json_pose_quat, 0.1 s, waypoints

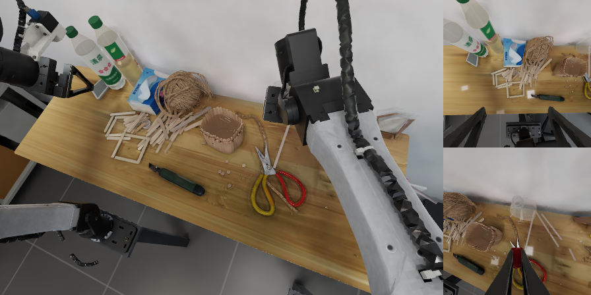R 390 -87 188, 47 29 -84, 22 -95 -20, 14. L 276 352 292, 44 -2 -90, 0 -100 1, 93. Camera 91 -140 651, 33 29 -90, 35 -92 -17
{"right": {"position": [0.390, -0.087, 0.188], "rotation": [0.128, -0.955, -0.080, -0.257], "gripper": 0.014}, "left": {"position": [0.276, 0.352, 0.292], "rotation": [0.008, 0.974, -0.001, 0.228], "gripper": 0.093}}

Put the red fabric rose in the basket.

{"right": {"position": [0.376, 0.014, 0.181], "rotation": [0.159, -0.971, 0.017, -0.177], "gripper": 0.010}}
